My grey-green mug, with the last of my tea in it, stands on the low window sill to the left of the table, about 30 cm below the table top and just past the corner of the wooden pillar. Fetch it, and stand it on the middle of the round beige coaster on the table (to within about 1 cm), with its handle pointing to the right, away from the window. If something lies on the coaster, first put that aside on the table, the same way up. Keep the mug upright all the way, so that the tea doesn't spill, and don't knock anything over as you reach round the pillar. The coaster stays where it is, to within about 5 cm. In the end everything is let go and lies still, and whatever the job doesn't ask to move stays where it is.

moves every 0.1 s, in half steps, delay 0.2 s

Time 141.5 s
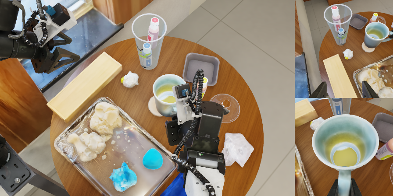C566 R518697329475565572595503530016 L455659353569565532542500409049

R476450510516428507490
R471450502512440509490
R469450495511450510490
R466450490510464513490
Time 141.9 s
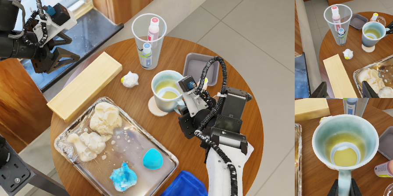C566 R521697334457565563583501556016 L455659353569565532542500409049

R468450489510472513490
R473450493511480514490
R476450496510484513490
R477450497508486514490
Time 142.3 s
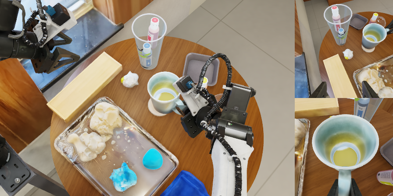C566 R520697333450565557576500565016 L455659353569565532542500409049

R479452501510486513490
R481454504512488512490
R484464505511492510490
R489478502508494509490
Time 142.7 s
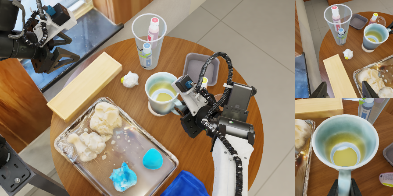C566 R519694333447564556573502568016 L455659353569565532542500409049

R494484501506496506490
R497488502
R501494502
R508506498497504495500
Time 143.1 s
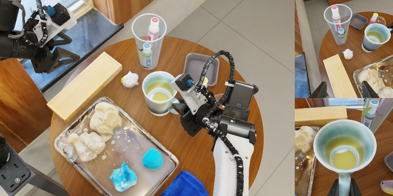C566 R516690333440557556569503572000 L455659353569565532542500409049

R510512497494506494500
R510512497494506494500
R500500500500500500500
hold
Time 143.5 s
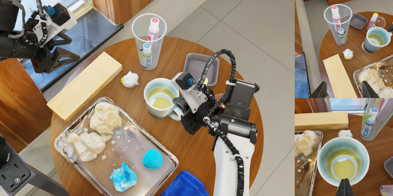C566 R516689334439556556569503572000 L455659353569565532542500409049

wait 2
R511498484499504498533
R521496466500508496533
R524496459500510496538
R524494462499510494518
R515496482501506495509
R505506490499504494500
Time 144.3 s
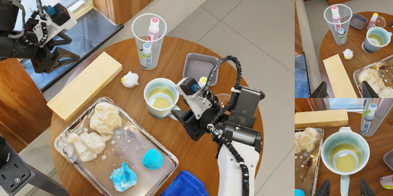C566 R519688329441556558571503570045 L455659353569565532542500409049

R502514492
R502516492495502496500
R500516493
R500516493
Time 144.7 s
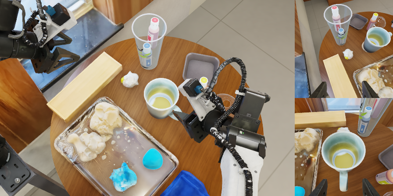C566 R520686328443556560572501569049 L455659353569565532542500409049

R500514493
R500508496
hold
hold
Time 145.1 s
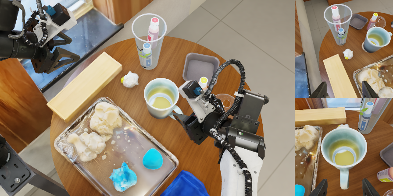C566 R520689327444558559573501569049 L455659353569565532542500409049

R497496499
R497498499
hold
hold
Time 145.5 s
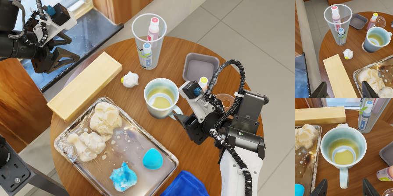C566 R521688328444558559573500568049 L455659353569565532542500409049

hold
R495516503
R491530505
R492532507
R493534511
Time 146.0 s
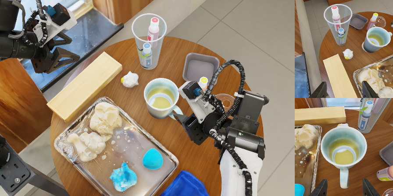C566 R521689327444558559573500568049 L455659353569565532542500409049

R492534514
R491540512
R487546510
R489550509493500504500
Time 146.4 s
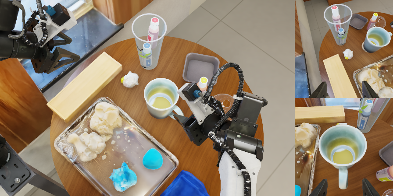C566 R521690328445557561573498568049 L455659353569565532542500409049

R489552509493500504500
R489558509491502505500
R488562507491502505500
R487562506490502506500
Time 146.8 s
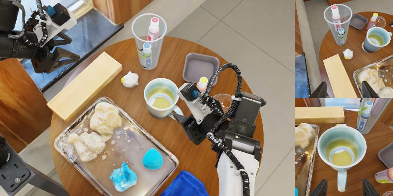C566 R520690329445556562573496569049 L455659353569565532542500409049

R490558506490502506500
R491554505490502506500
R491554505487500506500
R490556503487500506500
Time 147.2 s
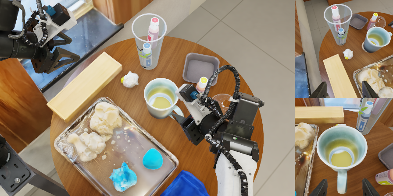C566 R520691329445556563573495568049 L455659353569565532542500409049

R492554502487500506500
R492544502489502505500
R496520505495502503500
R499502505
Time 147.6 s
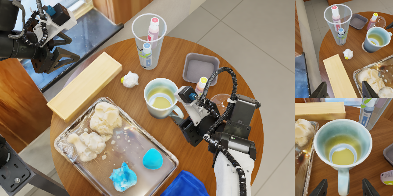C566 R519698329444558560573500568049 L455659353569565532542500409049

R503496505
R502496503
R502496503
R502496503
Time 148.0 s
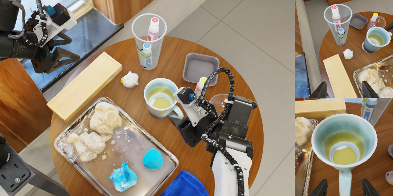C566 R519699329444558559573501568049 L455659353569565532542500409049

hold
hold
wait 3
R501498502500500500460
R501498502500500500460
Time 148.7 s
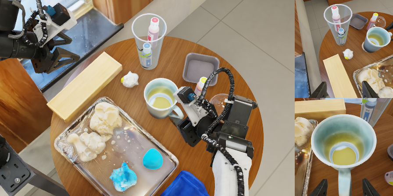C566 R519698329444558560573501568049 L455659353569565532542500409049

R500500500500500500470
R499502498498500501484
R501502497498500501485
R501502497498500501485
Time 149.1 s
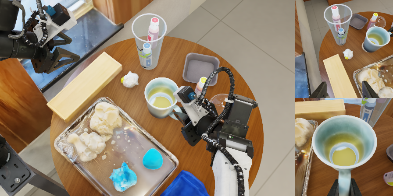C566 R519698330444558560573500568016 L455659353569565532542500409049

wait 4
R498480501499500498490
R493460504
R495450508
R493442511502496499490
R490446511505494501490
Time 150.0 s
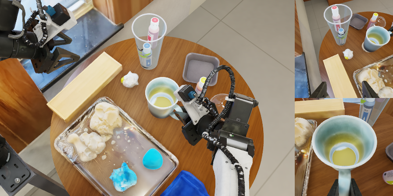C566 R519697330446560559574501567016 L455659353569565532542500409049

R487452510508494502490
R484462505511494503490
R484464505511494503490
R484462508513492502490
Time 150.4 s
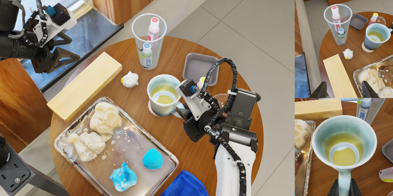C566 R520695330447562558575503566016 L455659353569565532542500409049

R484462508513492502490
R485462507513492502490
R488462507511494503490
R492464507511494503490
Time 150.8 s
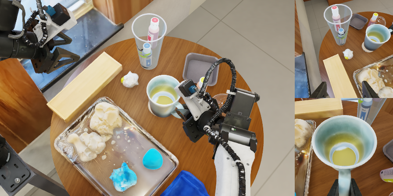C566 R519695330447562557575503567016 L455659353569565532542500409049

R494466506511496503490
R496470505510496501490
R499476503507498500490
R500478504508500498490
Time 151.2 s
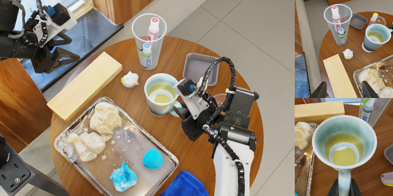C566 R518694331444560557573503568016 L455659353569565532542500409049

R502480503506500499490
R502482503505500497490
R502482503505500497490
R502486503
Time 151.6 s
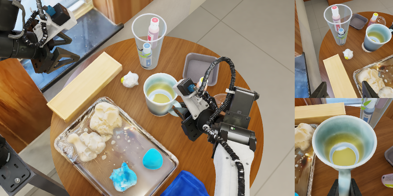C566 R518693331444560557573503568016 L455659353569565532542500409049

R502492503
R502498503
hold
hold
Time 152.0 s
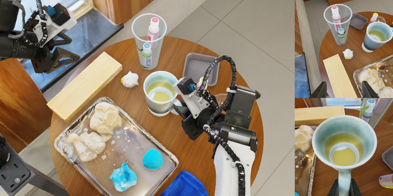C566 R518691331444559559573501569016 L455659353569565532542500409049

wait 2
R500504500
R500504500
R502504499
R502504499
R500504500
R503516501
R507526503
R507528503
R504536500
R503544498
R502552496
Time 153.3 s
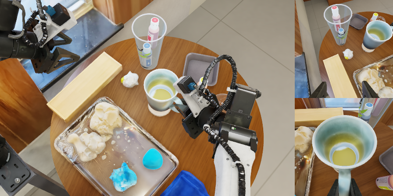C566 R519690332445558560573498569016 L455659353569565532542500409049

R503556493492500502490
R502564492490500503490
R503572489489500505490
R502576487486500504490
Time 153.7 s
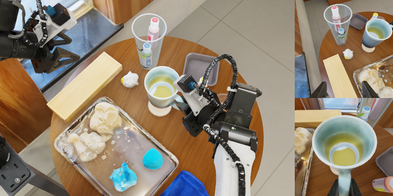C566 R519689333445556562573495569016 L455659353569565532542500409049

R501578486486502504490
R500578484484502505490
R500578484483502506490
R500574484483502506490
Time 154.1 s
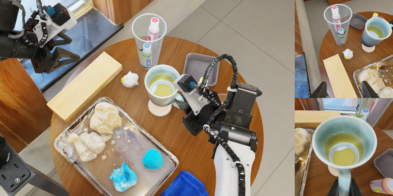C566 R519689334446556563572493569016 L455659353569565532542500409049

R501572486484502505490
R501568486484502505490
R502552487487502506490
R502526492492500502490
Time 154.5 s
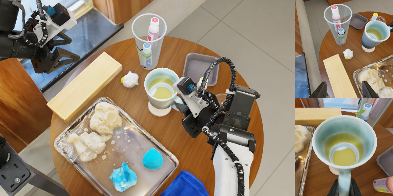C566 R519695333445557561572497569016 L455659353569565532542500409049

R503502498
R503502498
hold
R501502497498500501535
R501502497498500501535
R501502497497500499526
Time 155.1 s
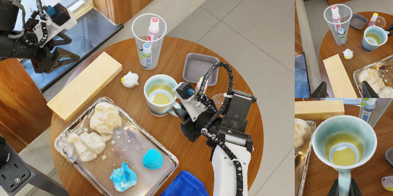C566 R518698332444558559572499569020 L455659353569565532542500409049

R501504497
R501506497
R503506498
R505506497
R503506498
R501508495
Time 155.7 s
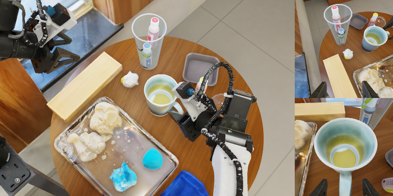C566 R518697332443557560572499570049 L455659353569565532542500409049

R501508495
R502508496
R503506498
R502504499
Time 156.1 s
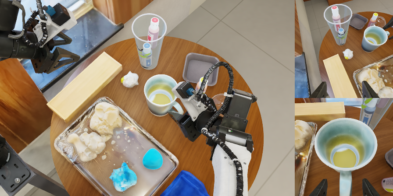C566 R518697332443557559572499570049 L455659353569565532542500409049

hold
hold
hold
R510484489
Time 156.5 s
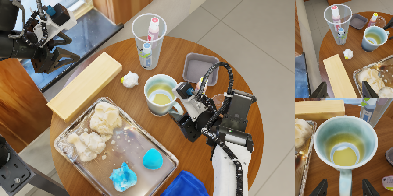C566 R518698332444558559572500569049 L455659353569565532542500409049

R520468479
R530444465
R543416455
R542396453507500500500
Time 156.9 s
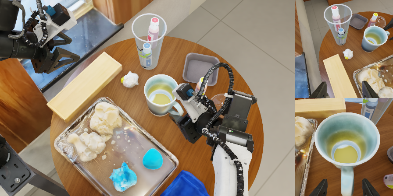C566 R519699330444560557572501569049 L455659353569565532542500409049

R533382459512498500500
R515396467511496503500
R504418472509494504500
R495442480506494506500
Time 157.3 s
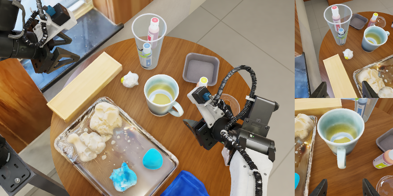C566 R528691325447562558574501567049 L455659353569565532542500409049

R492452484506494506500
R492452491508496505500
R493452492510496505500
R494452494510496505500
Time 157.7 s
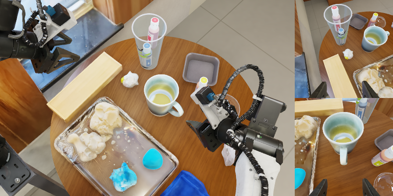C566 R528688323446562557573501568049 L455659353569565532542500409049

R494452494512496504500
R495456496509498504500
R496466498508498502500
R497484499
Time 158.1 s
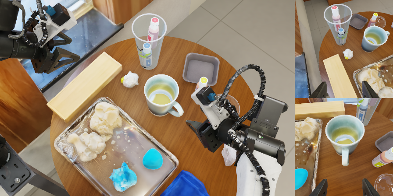C566 R528685322445560557573501569049 L455659353569565532542500409049

hold
R502508499
R503508501
R503508501
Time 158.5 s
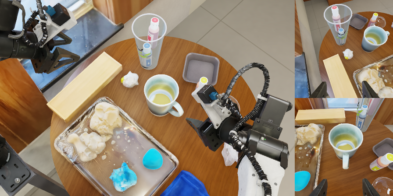C566 R527681322444558559572499569049 L455659353569565532542500409049

R500508500
R501508502
R501508502
R501508502
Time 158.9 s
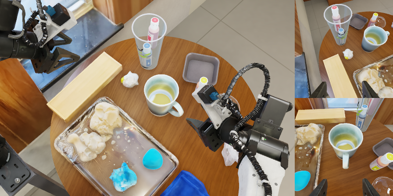C566 R527681322444558559572499569049 L455659353569565532542500409049

R501508502
R501508502
R500508500
R501506502
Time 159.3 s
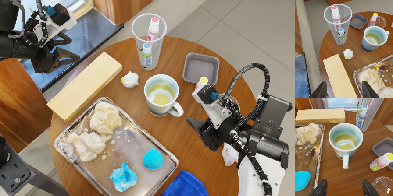C566 R527681322444558559572499569049 L455659353569565532542500409049

R501506502
R501506502
R500506500
R500506500
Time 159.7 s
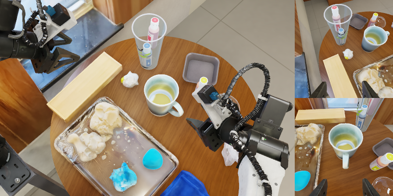C566 R527681322444558559572499569049 L455659353569565532542500409049

R500506500
R500506500
R500506500
R500506500
done
